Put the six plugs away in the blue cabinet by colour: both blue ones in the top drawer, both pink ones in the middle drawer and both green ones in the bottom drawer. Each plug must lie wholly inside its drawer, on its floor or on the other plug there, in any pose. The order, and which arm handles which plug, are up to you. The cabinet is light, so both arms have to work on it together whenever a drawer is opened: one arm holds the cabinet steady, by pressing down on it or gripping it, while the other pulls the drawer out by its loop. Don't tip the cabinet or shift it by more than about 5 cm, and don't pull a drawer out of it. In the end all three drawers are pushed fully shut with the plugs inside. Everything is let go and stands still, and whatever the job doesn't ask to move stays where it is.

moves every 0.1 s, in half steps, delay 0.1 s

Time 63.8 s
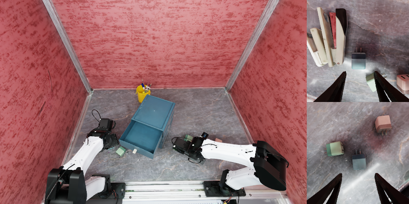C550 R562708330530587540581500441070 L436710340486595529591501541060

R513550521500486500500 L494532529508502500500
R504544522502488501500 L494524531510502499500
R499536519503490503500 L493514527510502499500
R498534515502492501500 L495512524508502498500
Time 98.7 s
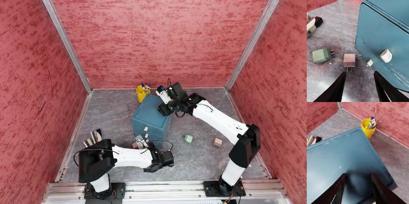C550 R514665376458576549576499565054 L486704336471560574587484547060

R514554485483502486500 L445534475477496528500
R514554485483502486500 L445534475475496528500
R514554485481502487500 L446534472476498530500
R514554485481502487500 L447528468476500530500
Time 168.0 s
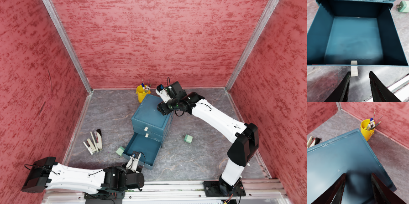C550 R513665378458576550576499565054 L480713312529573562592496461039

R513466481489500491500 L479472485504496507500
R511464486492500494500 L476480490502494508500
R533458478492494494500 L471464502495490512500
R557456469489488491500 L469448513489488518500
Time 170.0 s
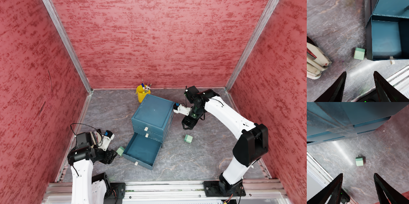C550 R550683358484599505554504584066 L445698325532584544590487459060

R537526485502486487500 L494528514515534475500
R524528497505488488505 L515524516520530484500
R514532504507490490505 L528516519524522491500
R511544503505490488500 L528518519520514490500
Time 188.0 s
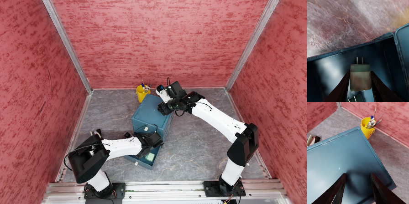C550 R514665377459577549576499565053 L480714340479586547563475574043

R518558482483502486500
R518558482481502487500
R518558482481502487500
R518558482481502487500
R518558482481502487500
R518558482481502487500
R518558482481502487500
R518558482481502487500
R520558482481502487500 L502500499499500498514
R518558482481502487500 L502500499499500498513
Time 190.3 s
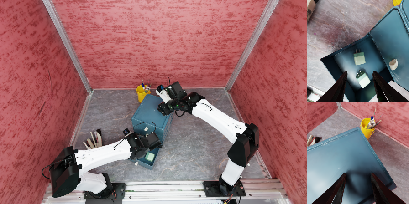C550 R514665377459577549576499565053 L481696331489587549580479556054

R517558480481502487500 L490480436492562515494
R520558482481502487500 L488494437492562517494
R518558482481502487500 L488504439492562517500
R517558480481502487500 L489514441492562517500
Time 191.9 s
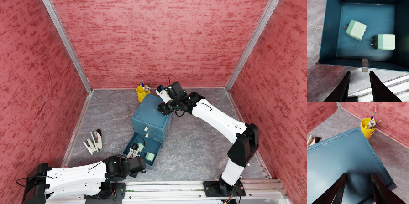C550 R514665377459577549576499565053 L475710314512588546595503469041

R518558482481502487500 L568492582541518476500
R517558480481502487500 L568484582550516471500
R518558482481502487500 L567472587557512469500
R518558482481502487500 L565464585557508469500
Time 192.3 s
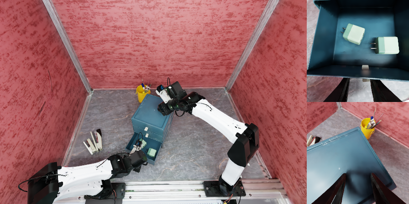C550 R514665377459577549576499565053 L479714323518582555593503465041

R518558482481502487500 L560460583557506469500
R520558482481502487500 L556454577554504470500
R518558482481502487500 L555450573552502470500
R518558482481502487500 L554446572550502471500
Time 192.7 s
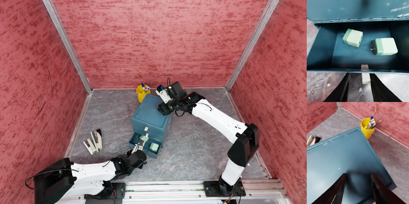C550 R514665377459577549576499565053 L483716332524569569593505463041

R518558482481502487500 L552444570547502469500
R518558482481502487500 L549442567542502471500
R518558482481502487500 L547440561538504472500
R518558482481502487500 L545440553534504473500
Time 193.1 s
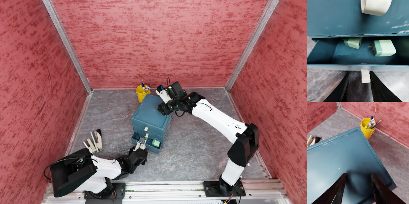C550 R514665377459577549576499565053 L486717340527558577593505464041

R518558482481502487500 L540444544529504477500
R517558480481502487500 L537448533525506478500
R517558480481502487500 L534450530522506481500
R518558482481502487500 L534454530520506482500
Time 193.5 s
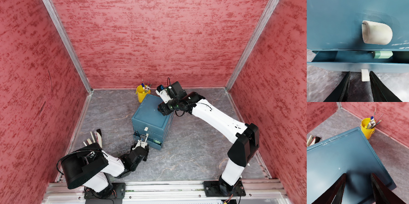C550 R514665377459577549576499565053 L488715345529551581593504464041

R518558482481502487500 L534458530520506482500
R518558482481502487500 L536460529518506482500
R518558482481502487500 L535458525518506484500
R518558482481502487500 L533454520516506483500
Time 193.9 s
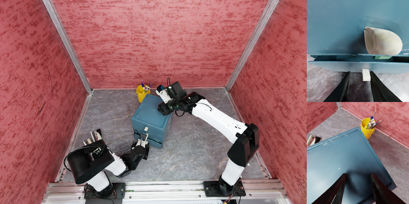C550 R514665377459577549576499565053 L489715347529548583593504465041

R518558482481502487500 L532456516514506485500
R517558480481502487500 L529458514514506485500
R518558482481502487500 L529460514513506486500
R518558482481502487500 L527460513513506486500
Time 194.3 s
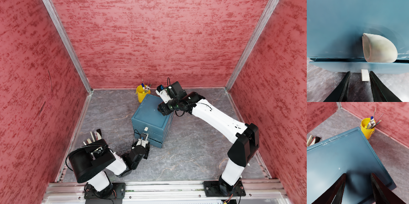C550 R514665377459577549576499565053 L490714348530546583593504464041

R518558482481502487500 L524466512511504486500
R518558482481502487500 L517472508509504489500
R518558482481502487500 L512482505506502492500
R518558482481502487500 L507488504505502494500
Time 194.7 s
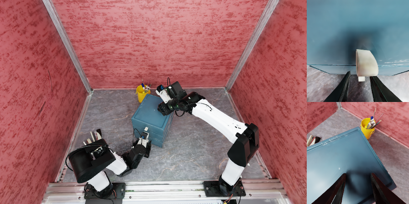C550 R514665377459577549576499565053 L492711349533542584593502463041

R517558480481502487500 L507488504505500494500
R517558480481502487500 L505488503503500495500
R517558480481502487500 L503490503
R517558480481502487500 L503490503
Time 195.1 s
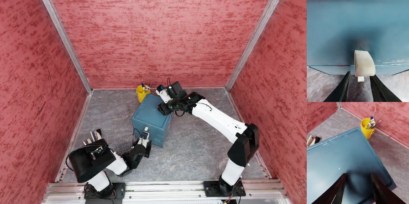C550 R514665377459577549576499565053 L493711349534542584592502462041

R517558480481502487500 L495492485
R517558480481502487500 L487492464
R516540483484502488500 L474482441496498499500
R514522485485502490500 L458488423486496508500
R514514485486502489500 L448510430478494517500
R519492478487502491500 L440542445470492532500
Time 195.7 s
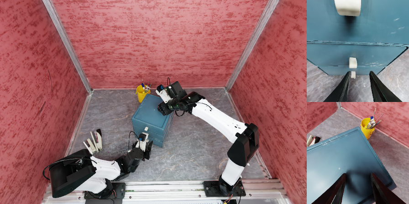C550 R514665377459577549576499565053 L495697342542531585590491458041

R524472474492502494500 L438572460463490544500
R524458474495502497500 L447568468465492546500
R519446480 L456550471471494538500
R513446488504502505500 L460550476476494532500
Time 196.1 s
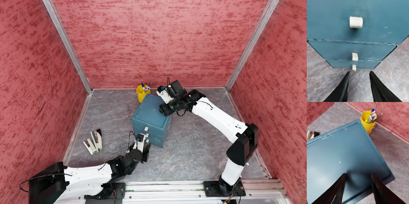C550 R516665374463582544576499565053 L492696338540540583591491460041

R513444488506502507500 L461554480480496531500
R514448485509502508500 L466552483485496527500
R516444483509502508500 L470544484488496522500
R516440483511502509500 L473538487489496520500
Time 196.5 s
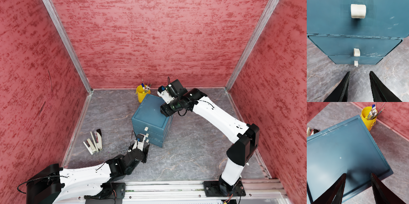C550 R518664372465584542576500565053 L490698337537546581592494461041

R518442482511502509500 L474536489491496519500
R516448483509502510500 L474532491492496517500
R518454482509502508500 L479526492494498514500
R514460485508502506500 L483520492495498512500
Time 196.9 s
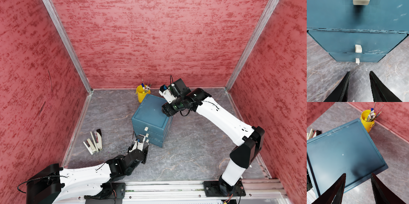C550 R519660370464583543576500565053 L489700336534549580593497462041

R512464490508502506500 L488514495497500509500
R508466493508502506500 L493508498
R507466496509502508500 L498504499
R507466496509502508500
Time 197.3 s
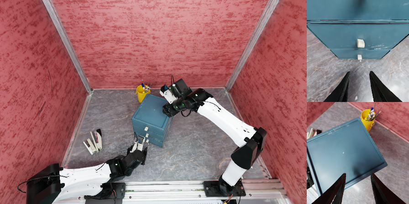C550 R520660369464583543576500565053 L487702335532552579593500463041

R507464496509502508500
R504464499509502508500
R502474501506502507500
R499488504
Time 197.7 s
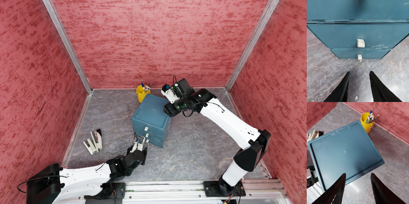C550 R521656368462581545576500565053 L487702335532552579593500463041

R496496507
R495498506
R495498506
R497498505
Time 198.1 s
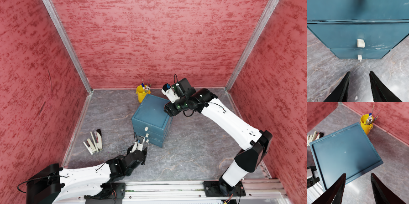C550 R521655368462580546576500565053 L487702335532552579593500463041

R497500503
hold
hold
hold
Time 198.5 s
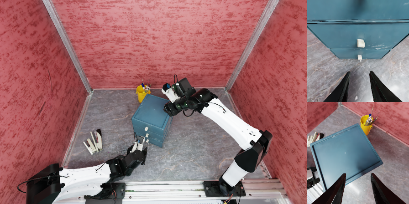C550 R521655369461580546577500564053 L487702335532552579593500463041

hold
hold
hold
hold
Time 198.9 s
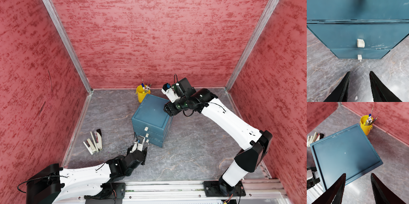C550 R521655369461580546577500564053 L487702335532552579593500463041

hold
hold
hold
hold
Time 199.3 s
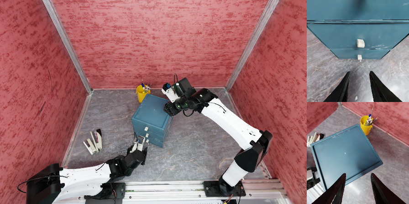C550 R521655369461580546577500564053 L487702335532552579593500463041

hold
hold
hold
hold
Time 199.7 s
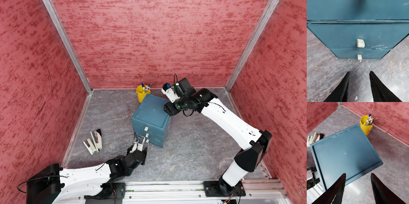C550 R521655369461580546577500564053 L487702335532552579593500463041

done
